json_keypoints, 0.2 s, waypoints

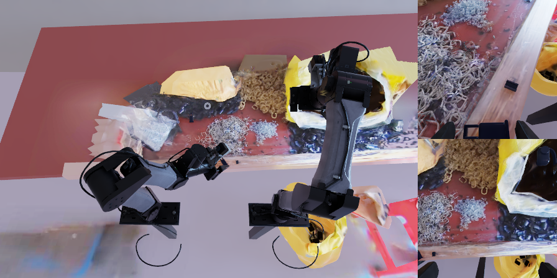R 276 -274 306, 48 -1 -88, 0 -100 1, 92. L 193 -28 34, 43 -71 -56, -86 -51 -1, 58. Camera -179 13 939, 46 1 -89, 1 -100 0
{"right": {"points": [217.9, -272.9, 410.7, 275.7, -218.1, 305.0, 276.2, -330.0, 306.4]}, "left": {"points": [141.6, 57.5, 100.4, 159.3, -47.8, 33.2, 226.3, -8.5, 34.2]}}

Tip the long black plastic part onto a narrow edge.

{"right": {"points": [217.9, -272.9, 410.8, 275.7, -218.0, 305.1, 276.2, -330.0, 306.5]}, "left": {"points": [140.2, 59.0, 96.8, 157.6, -46.0, 29.0, 224.8, -5.7, 29.0]}}
